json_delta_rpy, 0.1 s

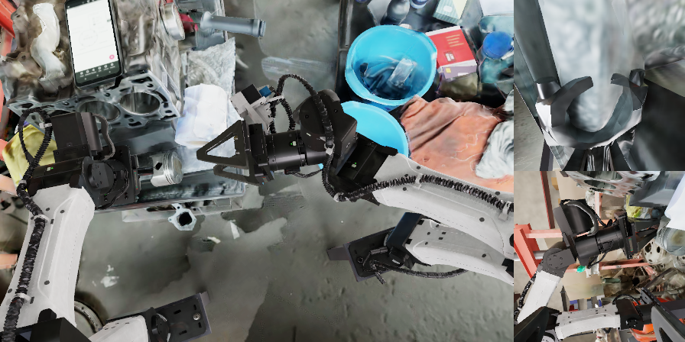R 228 43 675, 19 97 -14, -5 -13 -99, 94. L 303 205 516, 24 -17 -95, 94 -20 28, 17. Camera 64 26 1247, 22 -7 -97, -31 -95 0

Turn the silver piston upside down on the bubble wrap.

{"left": {"position": {"x": -7.2, "y": -0.6, "z": 14.8}, "rotation": {"roll": 0.6, "pitch": 0.1, "yaw": 0.3}, "grip": 0.00}}
